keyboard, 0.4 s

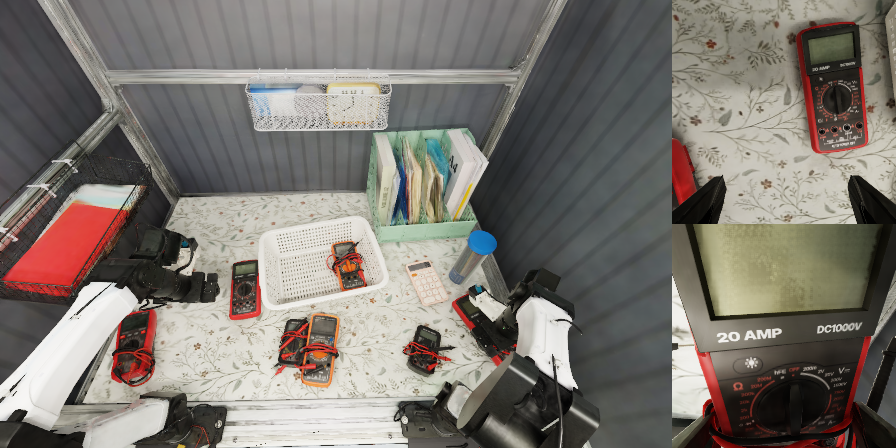R 403 719 219, 16 99 5, 91 -17 39, 87. L -353 649 311, 0 94 33, 100 0 2, 87. Camera 798, 0 77 63, 100 0 0

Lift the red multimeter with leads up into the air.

R> a60 r21 w2 k1 e18 j1 x40
